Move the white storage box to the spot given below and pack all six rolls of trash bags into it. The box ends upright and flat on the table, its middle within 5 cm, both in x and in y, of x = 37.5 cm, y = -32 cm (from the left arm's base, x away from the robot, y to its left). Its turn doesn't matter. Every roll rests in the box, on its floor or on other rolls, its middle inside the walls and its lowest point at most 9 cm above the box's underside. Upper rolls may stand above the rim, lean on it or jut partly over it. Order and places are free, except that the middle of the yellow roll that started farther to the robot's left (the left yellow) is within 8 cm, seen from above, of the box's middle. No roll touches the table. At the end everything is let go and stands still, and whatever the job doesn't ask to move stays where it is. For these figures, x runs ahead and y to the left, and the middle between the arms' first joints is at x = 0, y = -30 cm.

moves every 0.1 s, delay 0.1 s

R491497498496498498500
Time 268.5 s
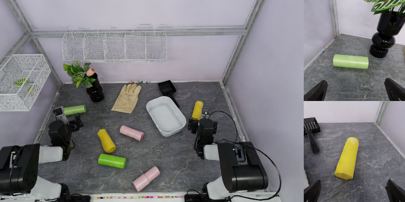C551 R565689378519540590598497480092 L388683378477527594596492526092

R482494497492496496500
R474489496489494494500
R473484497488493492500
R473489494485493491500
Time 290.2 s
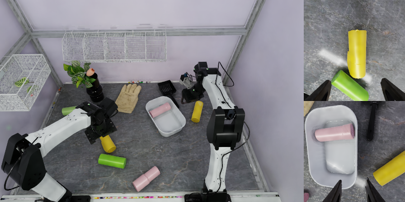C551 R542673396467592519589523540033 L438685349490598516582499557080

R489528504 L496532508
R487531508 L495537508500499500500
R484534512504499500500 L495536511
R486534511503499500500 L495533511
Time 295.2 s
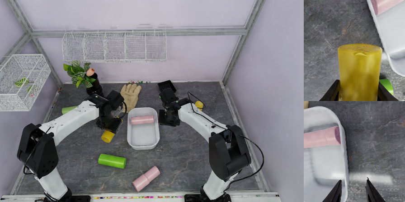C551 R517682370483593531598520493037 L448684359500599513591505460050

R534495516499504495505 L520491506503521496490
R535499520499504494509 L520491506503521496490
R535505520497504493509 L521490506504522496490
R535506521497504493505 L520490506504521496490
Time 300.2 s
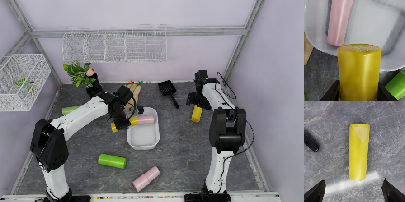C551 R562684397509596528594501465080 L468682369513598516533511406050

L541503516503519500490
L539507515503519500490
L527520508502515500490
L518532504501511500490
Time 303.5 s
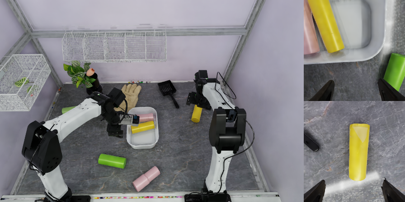C551 R562684397509596528594501465080 L460684357524597499499499400073

L473499462491508492500
L474498461491508491500
L474498460491508492500
L481497466492508492500
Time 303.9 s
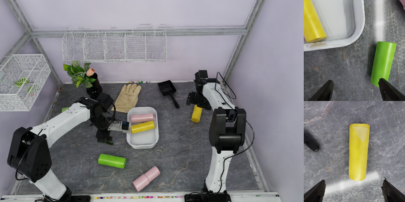C551 R562684397509596528594501465080 L450686348528595490493492401073

L485497470493507493507
L488498472493506493507
L488498473494505494500
L490497475494505495500
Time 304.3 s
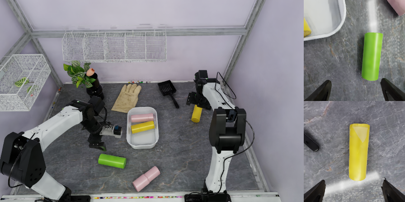C551 R562684397509596528594501465080 L445686342532594485488488401079

L492497478495504495500
L493497479495503495500
L493498480495502495500
L494497480495502496500
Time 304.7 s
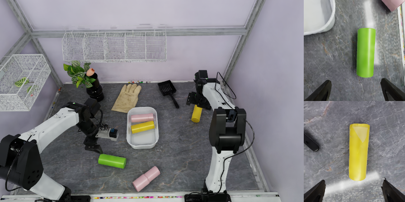C551 R562684397509596528594501465080 L442686340533593482485486402079

L495497481495502496500
L496497482495502496500
L498497483495501496500
L499496485495501497500
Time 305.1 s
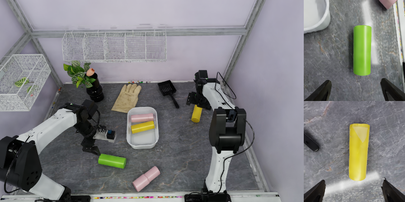C551 R562684397509596528594501465080 L441687338534592480483485402079

L500496486496501497500
L500496487496500497500
L501496487496500497500
L501496488496500497500
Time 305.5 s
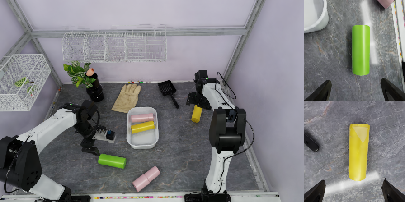C551 R562684397509596528594501465080 L441687338534592480482485403079

L501496487496500497500
L501496488496500497500
L500496488496499497500
L500496488496499497500
L501496488496499497500
L501496488496500497500
L501496487496500497500
L501496488496500497500
L501496488496499498500
L501496488496499498500
L501496488496499498500
L501496488496499498500
L501496488496499498500
L501497489497499498500
L500498491497500498500
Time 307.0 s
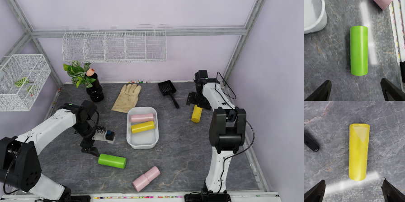C551 R562684397509596528594501465080 L441686336535591478482484403079

L500499495
L500500498
hold
hold
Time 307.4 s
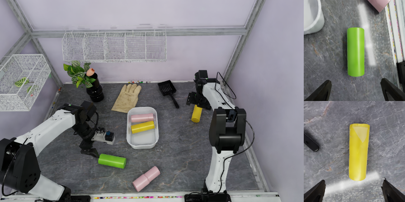C551 R562684397509596528594501465080 L441686335536591477482483403079

hold
L507514496
L514527493
L516530494
L520532499
L521535503503497499500
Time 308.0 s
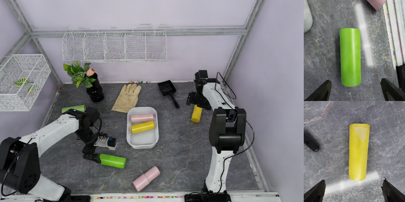C551 R562684397509596528594501465080 L444693330535590474481480404079

L518533503503497499500
L517534503502497499500
L518533506503497498500
L517533505503497499500
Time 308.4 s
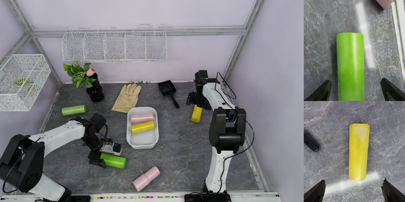C551 R562684397509596528594501465080 L448703328535590474482480404079

L516531504503498499500
L513523506503498499500
L511518507503498499500
L508512506503498499460
